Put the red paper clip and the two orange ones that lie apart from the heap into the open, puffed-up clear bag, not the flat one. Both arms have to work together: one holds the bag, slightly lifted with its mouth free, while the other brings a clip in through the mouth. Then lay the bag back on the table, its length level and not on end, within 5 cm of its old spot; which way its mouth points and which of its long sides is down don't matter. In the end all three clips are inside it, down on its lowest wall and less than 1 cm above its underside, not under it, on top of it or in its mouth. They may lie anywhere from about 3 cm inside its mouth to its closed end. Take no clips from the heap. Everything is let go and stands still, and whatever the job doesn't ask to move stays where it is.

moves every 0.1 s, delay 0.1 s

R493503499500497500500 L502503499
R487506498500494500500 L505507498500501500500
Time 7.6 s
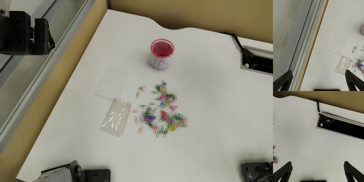C564 R625574321498589545600501502093 L444572313496587549600503503093

R475512496500489500493 L510514495500502500500
R465515493501484500493 L514518492500503500500
R467512493502485500500 L513514493
R466511494503484500494 L515517493502503500500
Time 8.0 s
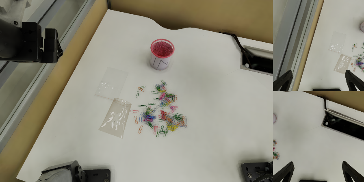C564 R616580320493590542599501515087 L448578311499589546600502499093

R464512495503483501494 L517522493503503500500
R463514495502482501500 L518525492502503500500
R461514495502482501494 L519525492503503500500
R460514495502481501494 L520526493503503501500
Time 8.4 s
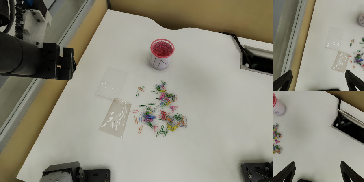C564 R605585318486590541595501531079 L455587308502589546600501493093

R461514495502482502500 L520527493503503501500
R462513495502482502494 L520528493503503500500
R462513495503483502494 L519528494503502500500
R460513494503482502500 L521531493503502500500
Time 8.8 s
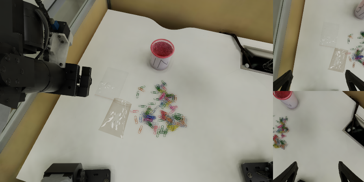C564 R593590317479590537587501549071 L462598304505589546599501486093

R472508495502487502500 L514519497503501500500
R473507496502487502494 L513519497504500500500
R470509496502485502494 L515521497504500500500
R462516493501482502500 L520531492503502500500
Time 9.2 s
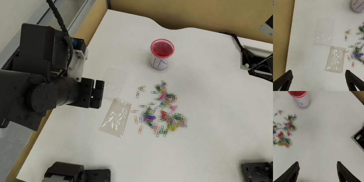C564 R584593316473589536580500560066 L469606302508588546598501482093

R471513495500486502500 L514521495
R470514496500486502494 L513520497503500500500
R466515496500484502494 L516522498504500500500
R461518493500482501500 L518528494503502500500
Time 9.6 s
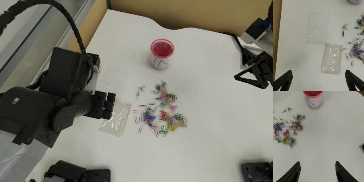C564 R575597315467589532570500571060 L475615299510588546597501477093

R458520493500480501494 L517528494502501499500
R458520493500480501494 L515523497503500499500
R460518494500481502500 L515519498504500499500
R459519493500481502494 L513517499503500499500
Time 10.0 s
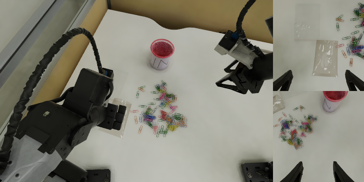C564 R562604313463589525555500583055 L481625296513589544596501471093

R458519492500480502494 L511516499503499499500
R460518492500481502500 L508514500503499500500
R462518492500481502495 L507513499
R465514493500483502495 L504510500
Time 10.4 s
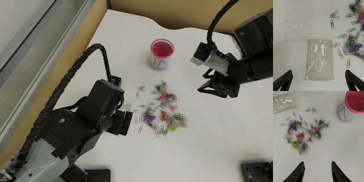C564 R550610311459590518540500592048 L485630294515588545595500469093

R468511493500484502500 L503508501
R477505495500488503500 L500505501
R480500497501490504500 L498504501
R481499497501491504500 L497503500
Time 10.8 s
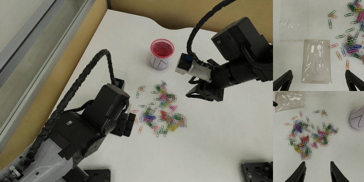C564 R544614310458590513530500596045 L487631295515587546595500470093

R480501496500491503500 L497504500
R481502496500491502500 L497504499500499501500
R486500497500493502500 L497504499
R487498497500494502500 L497504499
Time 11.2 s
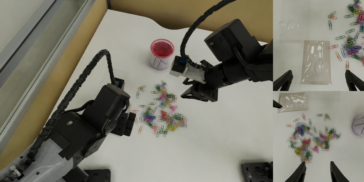C564 R540616309457589511524500597045 L487631295515587547595500470093

R487499497499494502500 L497503499
R486500496499493502500 L497503499
R488501496499494502500 L497503498
R490500495499494502500 L497503498
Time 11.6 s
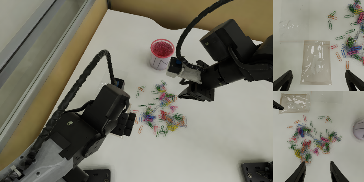C564 R537616309456589510521500598045 L487631295515587547595499470093

R491498496499495502500 L497503498
R491498496499496502500 L496503498
R492498496499496502500 L496503498
R492498496499496502500 L497503498
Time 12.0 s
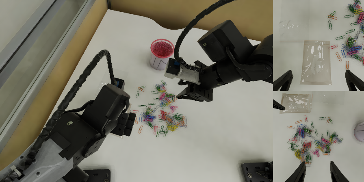C564 R537616309455589509519499598045 L487631295515587547595499470093

R493498497499497502500 L497503498
R494498497499497501500 L496503498
R494498496498497501500 L496503498
R494499496498497501500 L497503498
R495499496498497501500 L497503498
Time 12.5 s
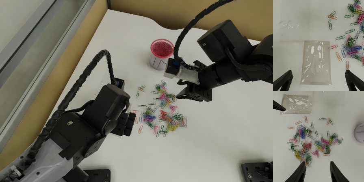C564 R536616310455589509519499598045 L487631295515587547595499470093

R495499495498497501500 L497503498
R495499495498497501500 L497503498
R495499495498497501500 L496503498
R495499495498497501500 L496503498
R495499495498497501500 L496503498
R496499496498497501500 L497503498
R499500497 L497503498
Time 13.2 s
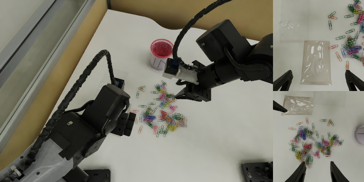C564 R535616309454588508517500599045 L487631295515587547595500470093

R500501498 L497502499
R501501499 L497502499
R501501499 L497502499
L497502499
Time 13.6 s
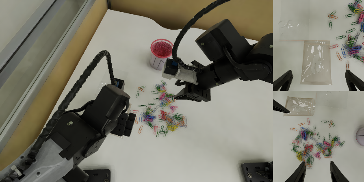C564 R534616309453588507516501599045 L487631295515587547595500470093

L497502499
L498501499
L498501499
L498501499
L497501499
L497501499
L497501499
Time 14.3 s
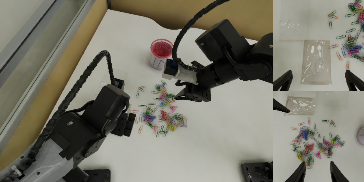C564 R535616308454588506516501599045 L487631295515587547595500470093

L497501499
L497509502500501502500
L496517504
L497524505500503502500
L498525506500504501500
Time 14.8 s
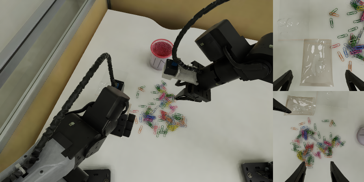C564 R535616308454589506515501599045 L486636295513588546595501470093

L502523506501504500500
L505518506502503498500
L506512505503503498500
L505509505503502498500
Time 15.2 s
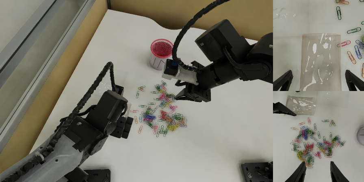C564 R535616308454589506515501599045 L485644295512589545595503469093

L505508505502502498500
L504510503
L503510502
L503507501
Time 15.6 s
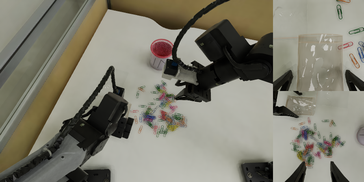C564 R535616308454589506515501599045 L485647296513588546595502468093

L503506501
L503507501
L502509500
L502507500
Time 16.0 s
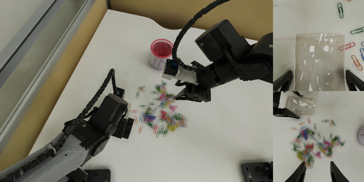C564 R535616308454589506515501599045 L486648296514587547595502468093

L501505499
L500505497498501500495
L499505496498501501495
L499505496498501501494
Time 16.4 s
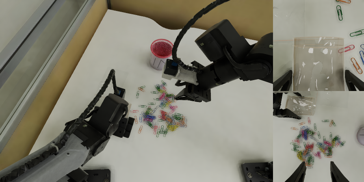C564 R535616308454589506515501599045 L486648297515587548595501468089

L498505496498501501494
L498505496498501501494
L498505496498501501494
L498505496498501501494
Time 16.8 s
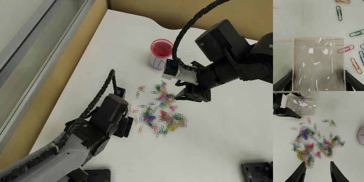C564 R535616308454589506515501599045 L487648297515587548595501468083

L498505496498501501495
L498505496498501501495
L498505495498501501507
L498505495
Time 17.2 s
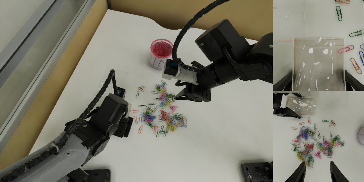C564 R535616308454589506515501599045 L487648297515586548595501468083

L498505496
L498505495
L498505495498501501500
L498505495498501501500
L498505495498501501500
L498505495498501502500
L498498496498501502500
L498491498497501502500
L497479499499502501500
L498467501501503500500
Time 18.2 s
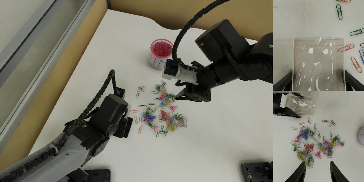C564 R535616308454589506515501599045 L486648296514587546595502467083

L496460501505505497500
L492462499506506496500
L487472494506508496500
L486480492507511496500
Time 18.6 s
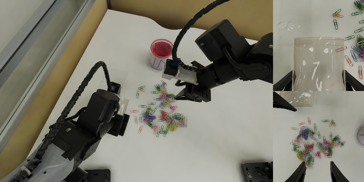C564 R535616308454589506515501599045 L482636297519582554594501466083

L488487491508513496500
L490494488508515496500
R496503499501500500495 L494498488507516496500
R491506498501498500495 L496497489507516495500
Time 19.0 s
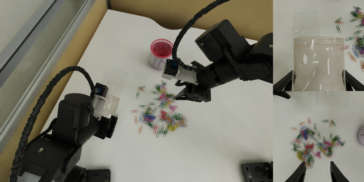C564 R535616308454588506515501599043 L475632296525575562592501461083

R481513497501497500494 L499496490507516495500
R472519496500495500500 L501494491508516495500
R465522496501494500495 L503494492508516495500
R462521497501494501500 L504494492508515495500
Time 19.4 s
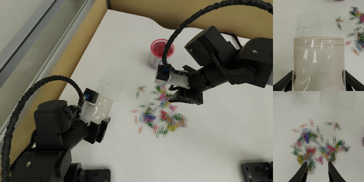C564 R527622306455589502509502600037 L471632294531570564590501456083

R471513499502496502500 L507494494506514495500
R471513499502496502500 L507492494507514495500
R469515498502495502500 L505492494508513495500
R474512499502496501500 L505493495506510496500
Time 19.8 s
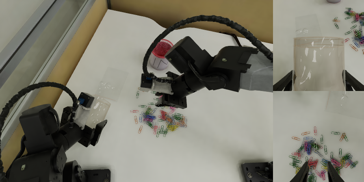C564 R518628305454589500503502600035 L468632293536566565587501451083

R475517497501496501500 L506493495507511495500
R479517498501497501500 L507493495507512495500
R480514499 L504493496506509495500
R483516498 L506492496506510495500
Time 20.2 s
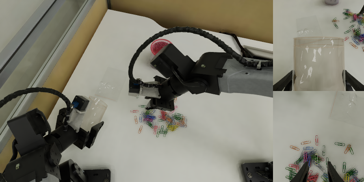C564 R511634304454589498499502600035 L466632292540564566585501448083

R486514498501499501500 L507490497507510496500
R486513500 L505490498507509496500
R489510500 L504488500507507496500
R491509500501500500500 L505487501507507497500
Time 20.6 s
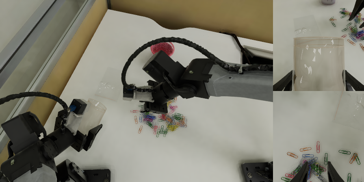C564 R507638304454589497497501600035 L466633291544562565582500443083

R492507500 L505486502507506497500
R492508500 L503485502507505497500
R493509500501500500500 L502485502506504496500
R495509500 L502485503506504496500
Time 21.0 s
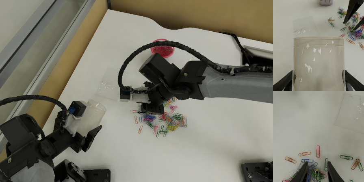C564 R505640303453588497496501600035 L466633290546560565581502441083

R495508500 L503485503506504497500
R496506500 L503485503506504497500
R497504500 L503485503506503497500
R498503500 L503486503505503497500
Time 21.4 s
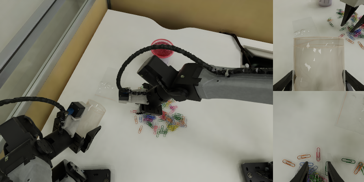C564 R504642303453588497495501600035 L466633290547559565580502440083

R499502500 L503486504504502497500
R499502500 L503486504504502497500
R499503500 L503486504504502496500
R500503500 L503486504504501496500
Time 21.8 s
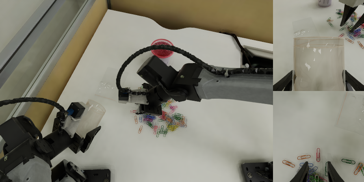C564 R504641303453588497495501600035 L466633290548559565579503439083

R499503500 L503486504504501496500
R499503500 L503486504504501497500
R500503500 L503486504504501497500
R500503500 L503486504504501497500
